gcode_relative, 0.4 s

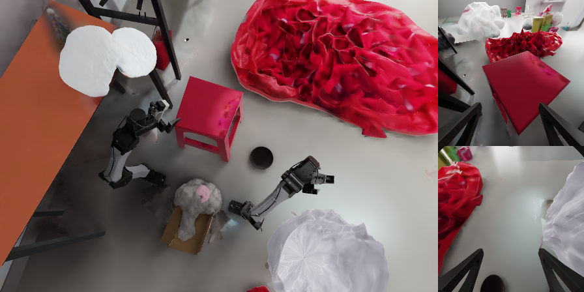R 243 -536 395, 25 -74 -63, -97 -23 -11, 91. L 285 185 493, 80 -46 -39, -50 -87 0, 91. Camera -24 -149 1514, 22 8 -97, 34 -94 0

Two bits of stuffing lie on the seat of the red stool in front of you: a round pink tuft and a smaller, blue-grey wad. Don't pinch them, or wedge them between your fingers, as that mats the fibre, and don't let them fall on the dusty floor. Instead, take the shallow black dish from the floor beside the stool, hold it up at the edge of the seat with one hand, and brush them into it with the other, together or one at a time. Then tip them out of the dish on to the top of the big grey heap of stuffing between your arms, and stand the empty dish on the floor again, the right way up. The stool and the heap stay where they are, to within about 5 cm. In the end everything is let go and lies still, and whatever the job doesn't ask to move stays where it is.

T1 G91 G1 X-38.3 Y-30.0 Z18.2 A-3.4 B1.2 C-8.6 S91.9
T2 G91 G1 X0.0 Y0.0 Z0.0 A0.0 B0.0 C0.0 S91.6
